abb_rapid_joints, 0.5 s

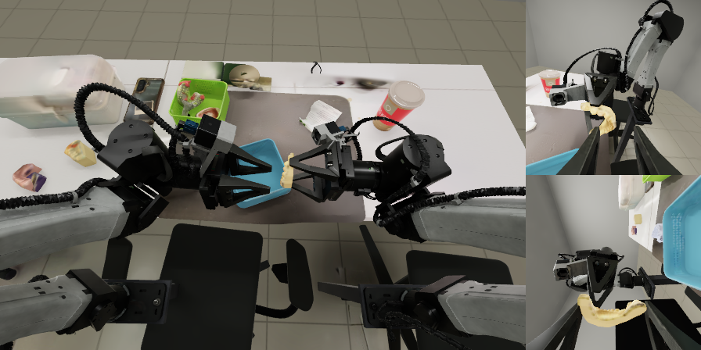R joints 23 91 21 70 -64 94, 227 -47 176, 4 100 0, -5 1 -100, 72. L joints -32 85 27 60 62 -13, 201 8 208, -8 -100 1, -98 8 20, 39. Camera 59 8 546, 40 0 -92, 2 -100 1
T_ROB_R: MoveAbsJ [23.2,90.9,21.1,70.4,-64.1,93.6], vmax, fine, tool0;
T_ROB_R: g_MoveTo 71.6;
T_ROB_L: MoveAbsJ [-32.5,85.4,27.0,59.5,62.0,-12.7], vmax, fine, tool0;
T_ROB_L: g_MoveTo 38.8;

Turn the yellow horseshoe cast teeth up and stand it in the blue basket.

T_ROB_R: MoveAbsJ [23.1,90.9,21.0,70.3,-63.6,93.5], vmax, fine, tool0;
T_ROB_R: g_MoveTo 66.8;
T_ROB_L: MoveAbsJ [-39.1,92.0,30.1,59.7,53.5,-11.4], vmax, fine, tool0;
T_ROB_L: g_MoveTo 37.8;
